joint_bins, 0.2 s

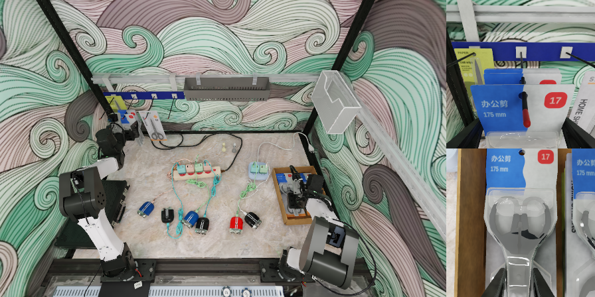R joints -23 78 36 -24 -12 -24, 278 -384 46, 45 4 -89, 7 -100 -1, 29. L joints 14 113 73 40 15 0, 581 406 251, 100 -1 -1, -1 -100 0, 84. Camera -108 -69 883, 64 1 -77, 0 -100 -1

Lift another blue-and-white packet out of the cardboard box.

128 128 128 128 128 128 50 127 134 135 130 127 128 209
